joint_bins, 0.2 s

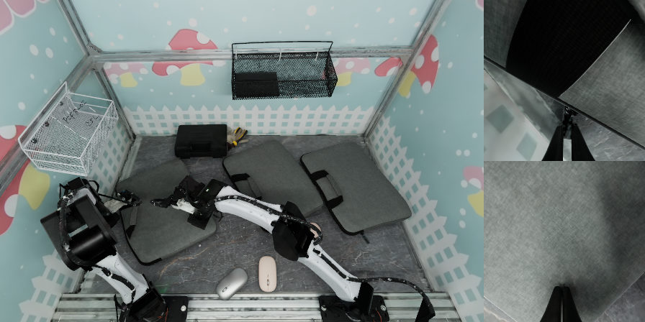R joints 60 147 136 -60 -4 -11, 279 197 44, 11 32 -94, 95 -33 0, 0. L joints 38 105 65 -40 3 74, 280 523 18, 16 7 -99, -56 -81 -15, 8. Camera -124 36 886, 63 0 -78, 0 -100 0

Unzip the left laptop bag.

128 128 129 127 128 128 0 129 125 126 118 124 130 58
